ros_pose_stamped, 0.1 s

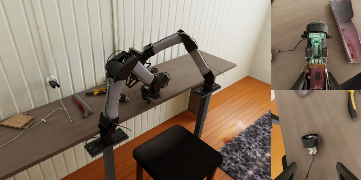R 258 80 92, -6 63 -77, 88 -34 -34, 72. L 138 22 50, 64 -30 -71, -44 -90 -2, 37. Camera -690 751 803, 67 -51 -54, -61 -80 0
right_pose: {position: {x: 0.2579, y: 0.0799, z: 0.0920}, orientation: {x: -0.804, y: -0.490, z: -0.146, w: 0.304}}
right_gripper: {position: 0.0715}
left_pose: {position: {x: 0.1383, y: 0.0222, z: 0.0504}, orientation: {x: 0.899, y: -0.213, z: 0.375, w: 0.077}}
left_gripper: {position: 0.0366}

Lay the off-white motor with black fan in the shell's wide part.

right_pose: {position: {x: 0.2549, y: 0.0844, z: 0.0908}, orientation: {x: -0.791, y: -0.512, z: -0.134, w: 0.307}}
left_pose: {position: {x: 0.1383, y: 0.0224, z: 0.0502}, orientation: {x: 0.899, y: -0.213, z: 0.375, w: 0.077}}
left_gripper: {position: 0.0000}
